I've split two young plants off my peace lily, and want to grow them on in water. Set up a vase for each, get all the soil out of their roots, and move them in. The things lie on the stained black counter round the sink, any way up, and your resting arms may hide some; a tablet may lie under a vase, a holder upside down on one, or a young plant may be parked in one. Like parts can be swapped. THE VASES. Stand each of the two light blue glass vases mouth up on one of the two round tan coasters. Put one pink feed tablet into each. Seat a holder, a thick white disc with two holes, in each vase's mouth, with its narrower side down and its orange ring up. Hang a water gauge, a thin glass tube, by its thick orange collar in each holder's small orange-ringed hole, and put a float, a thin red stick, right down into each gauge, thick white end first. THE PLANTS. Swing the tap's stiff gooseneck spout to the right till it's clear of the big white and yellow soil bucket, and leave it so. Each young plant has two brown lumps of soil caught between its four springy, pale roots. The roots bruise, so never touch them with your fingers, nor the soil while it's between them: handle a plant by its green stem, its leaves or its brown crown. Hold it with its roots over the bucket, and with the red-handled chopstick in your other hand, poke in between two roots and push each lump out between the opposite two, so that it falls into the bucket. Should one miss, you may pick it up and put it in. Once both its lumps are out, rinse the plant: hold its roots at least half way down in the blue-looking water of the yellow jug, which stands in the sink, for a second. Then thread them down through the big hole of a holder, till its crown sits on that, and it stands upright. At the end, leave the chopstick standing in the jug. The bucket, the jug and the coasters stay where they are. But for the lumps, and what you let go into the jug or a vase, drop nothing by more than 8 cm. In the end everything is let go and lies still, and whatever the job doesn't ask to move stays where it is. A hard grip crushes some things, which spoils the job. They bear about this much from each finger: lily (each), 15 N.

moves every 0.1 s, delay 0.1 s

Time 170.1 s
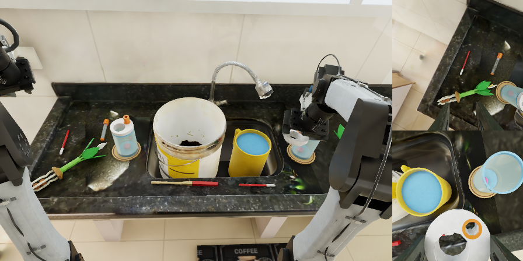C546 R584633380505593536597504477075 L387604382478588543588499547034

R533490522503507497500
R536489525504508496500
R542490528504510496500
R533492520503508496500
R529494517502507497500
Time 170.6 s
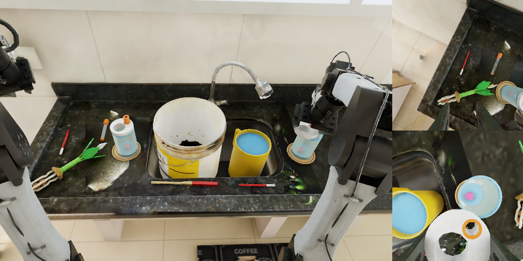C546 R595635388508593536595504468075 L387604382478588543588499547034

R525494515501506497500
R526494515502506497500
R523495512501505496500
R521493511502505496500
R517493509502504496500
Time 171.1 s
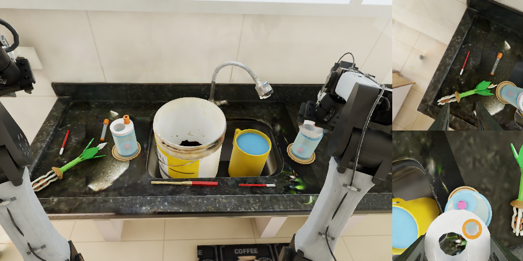C546 R601638393510594534593504463075 L387604382478588543588499547034

R514494506501503497500
R513495506501502497500
R512496505501502497500
R512497505501502497500
R511494505502502497500
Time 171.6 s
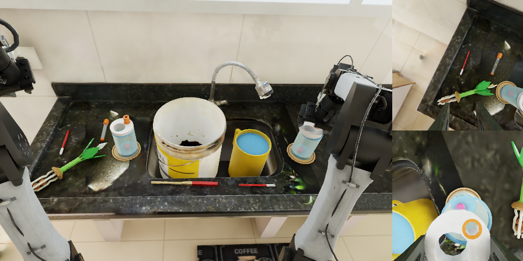C546 R603641394510594532592503462075 L387604382478588543588499547034

R512492505502502496500
R511491505502502496500
R511491505502502496500
R512491505502502496500
R511491505502502496500
R510492504502502497500
R507493502502501498500
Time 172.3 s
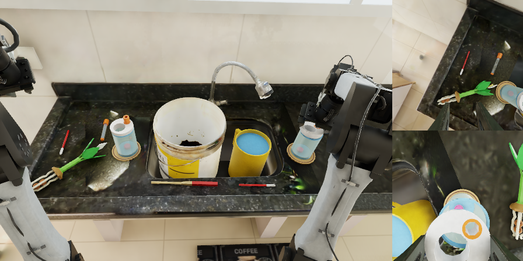C546 R604641395511594532592502461075 L387604382478588543588499547034

R504495501
R501497501
R500497502
R500497502
R499498501
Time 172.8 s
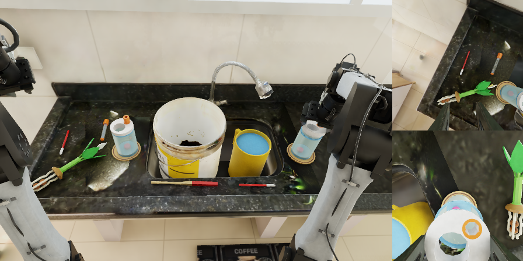C546 R606640395513594532592501460075 L387604382478588543588499547034

hold
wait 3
R499502500
R499505500499500501500
R500507500498500501500
R500510500497500501500
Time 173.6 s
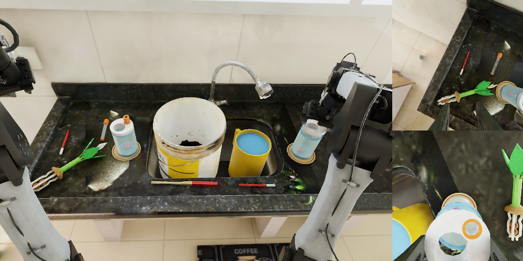C546 R606640396513593533592501460075 L387604382478588543588499547034

R500512500496500501500
R500514500496500502500
R500512500497500501500
R500509500
R500507501
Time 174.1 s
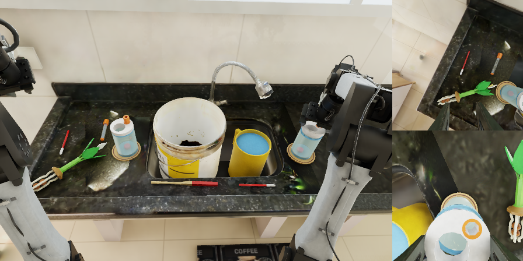C546 R606642396513594532592501460075 L387604382478588543588499547034

R501507502
R501508502
R501507503499500500500
R501507502
R501506502
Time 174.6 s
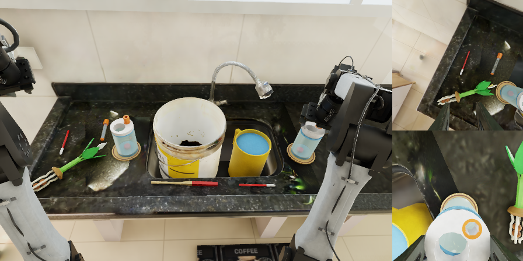C546 R606643397512594531592501460075 L387604382478588543588499547034

R501505501
R500505501
R500505501
R500505500
R500504500
R500504500
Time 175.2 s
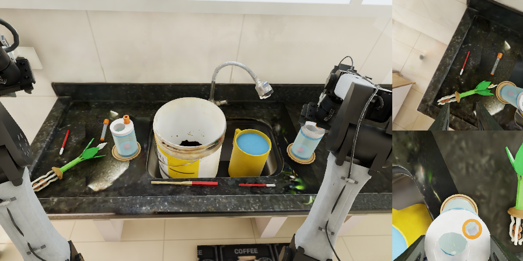C546 R607643397513594532592501460075 L387604382478588543588499547034

R500504499
R499504499
R499504498
R499503498
R499503498
R499503498
R499503498
R500503498
R499503498499500501514
R499503498499500501513
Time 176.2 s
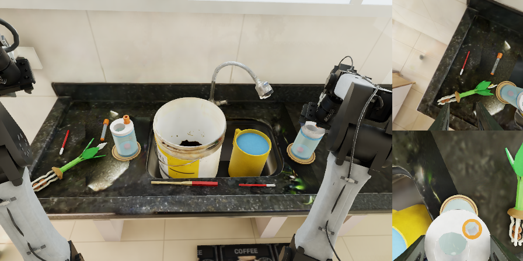C546 R607643397513594531592501460078 L387604382478588543588499547034

R499501499500499500508
R499497499
R499496499
R500495500
R500494501
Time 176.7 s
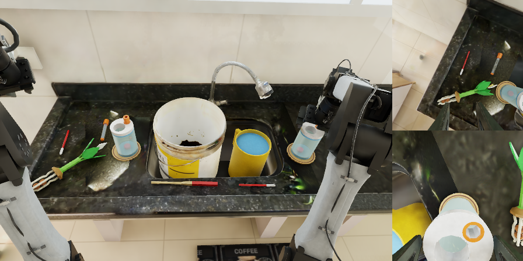C546 R607646397512595530592501460088 L387604382478588543588499547034

R500493501
R500494501
R500493501
R500493501
R500493501
R500494501
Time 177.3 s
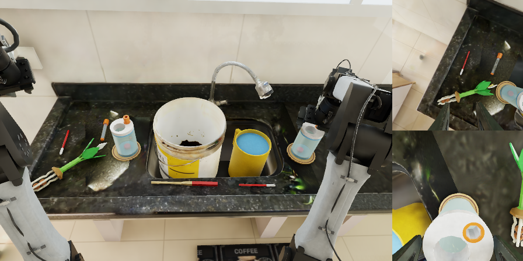C546 R607646397512595530592501461088 L387604382478588543588499547034

R500496501
hold
hold
hold
R499487498 L507511508499503500500
R499473496 L514521516497506499500
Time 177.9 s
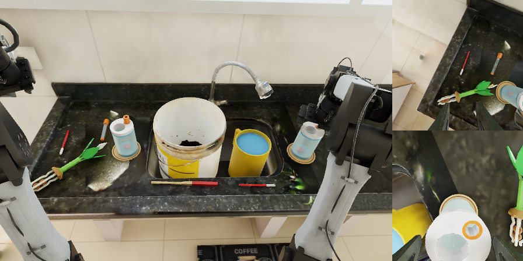C546 R607644397513594531592501461088 L387604382478588543588499547034

R499461497 L519531521495507499500
R502463505504501499500 L524539525494509498500
R504473508505501498500 L524543525493509498500
R502487505 L521541522493509498500
R502495503 L521539522493509498500
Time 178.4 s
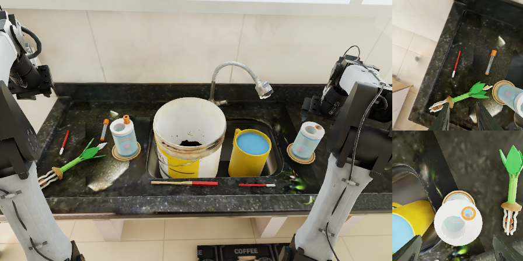C546 R606635395512594531592501461088 L394613390483589541592499539034

R501496503 L521539523493509498500
R501496503 L521537525494509499500
R501496503 L521532528496509500500
R501498502 L521528529498510500500
L520525529498509500500
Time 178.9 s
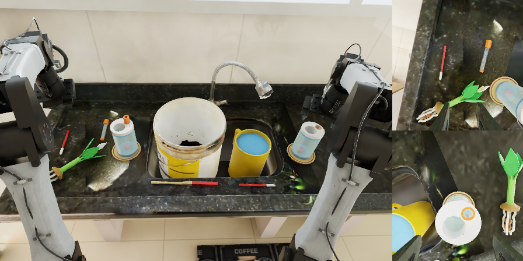C546 R606634396513594531592501461088 L402629398490594533596500529034

L520528528497509499505
L521530528497509499505
L522531525496510499500
L523533524496510498500
L522534523496509498500
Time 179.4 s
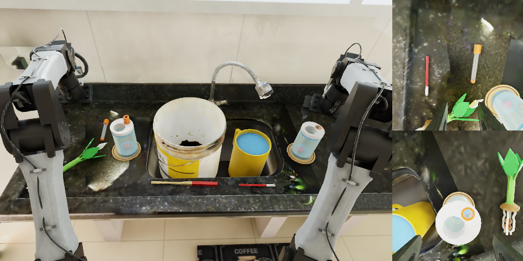C546 R606634396513594532592501460088 L409641408494595530598501518038

L520532520496508498500
L516523514497506498500
L511521510499505498500
L508518508500503499500
L506520507
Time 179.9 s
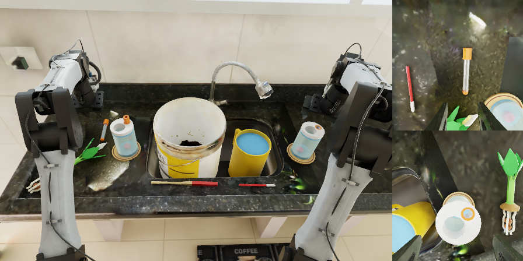C546 R606634396513594532592501460088 L414651414497597526599500512038

L507524504
L508526501498503498500
L508527499497503498500
L509525498497503498500
L509524499497502498500
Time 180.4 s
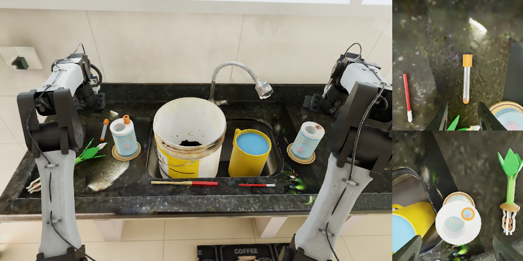C546 R606634396513594532592501460088 L414655416497596528599500511038

L509523499497502498500
L509522499497502498500
L508520498497502498500
L508517498497502498500
L508516499497502499500
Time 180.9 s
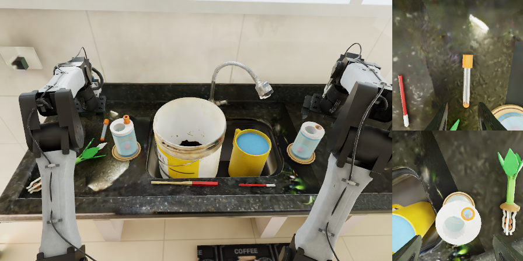C546 R606634396513594532592501460088 L414658416497596528599500511038

L508515499498502499500
L508514499498502499500
L507513499498502499500
L506510499498502499500
L504508499
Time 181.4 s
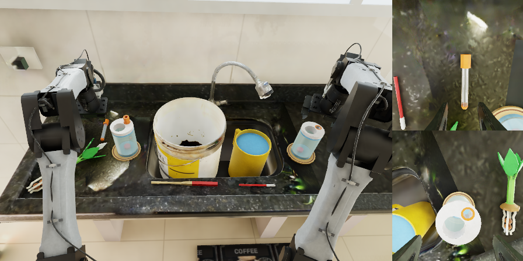C546 R606634396513594532592501460088 L415660416497596527600500510038

L502504499
hold
hold
L500498501
L500498501
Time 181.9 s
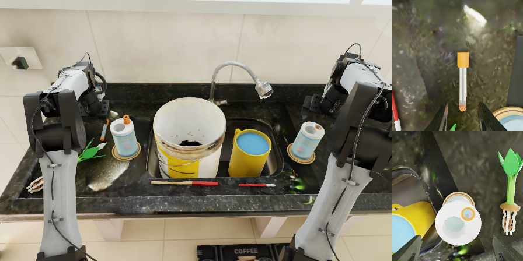C546 R606634396513594531592501460088 L416662415498597525600499508038

L500498501
L500498501
hold
L500498501
hold
L500498501
L500509502
L500518504
L501522500
L501526497497500499500
L501526496496500499500
L501524498497500499500
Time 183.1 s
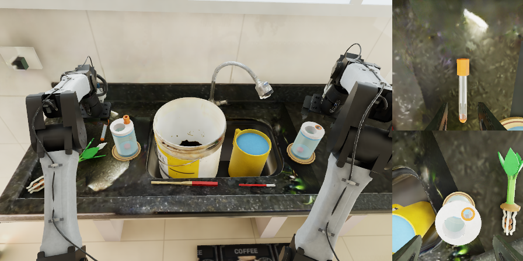C546 R606634396513594531592501460088 L416666418498596528600500508038

L501519498
L500515499
L501513498
L501516498
L501518497
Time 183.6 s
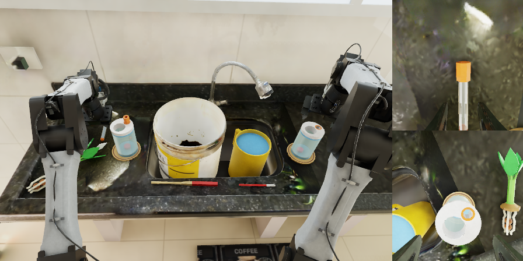C546 R606634396513594531592501460088 L416670418498596528600499508038

L501519497
L501515496
L501511496
L500508497
L500507497
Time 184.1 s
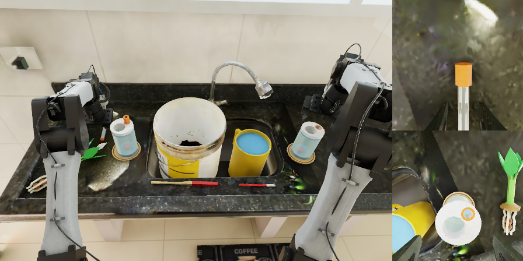C546 R606634396513594531592501460088 L416673418498596527600499508038

L500507497498499500495
L500506497499499500495
L500504498499499500490
L500502498499500500490
L500500500500500500490
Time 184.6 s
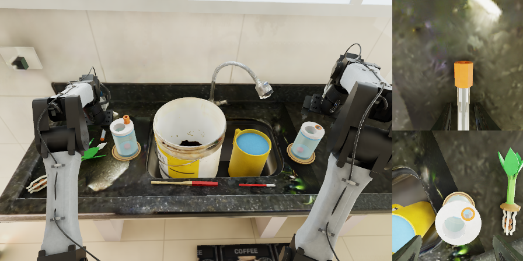C546 R606634396513594531592501460088 L416675418499597526600499508028

L500500500500500500490
L500500500500500500490
L500500500500500500491
L500500500500500500494
hold
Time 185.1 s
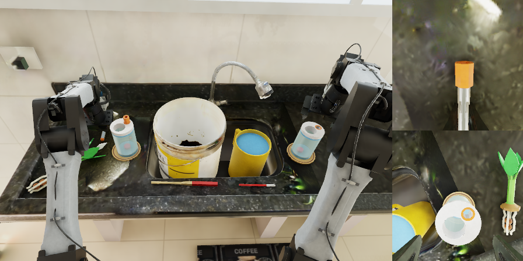C546 R606634396513594531592501460088 L416675418499597526600499508013

hold
hold
L500500500500500500505
hold
hold
hold
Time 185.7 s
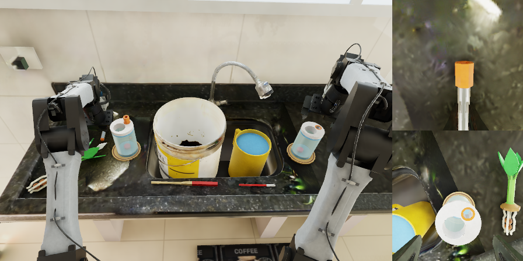C546 R606634396513594531592501460088 L416675418499597526600499508013

R485496501502495503495 L501488500
R470493501503491506495 L502475501
R460490499505488508500 L503464503
R452486498506486509494 L510455514508503501500
R450478499509485509494 L517450521512504501500
R451473500511485509500 L524443522514506500500
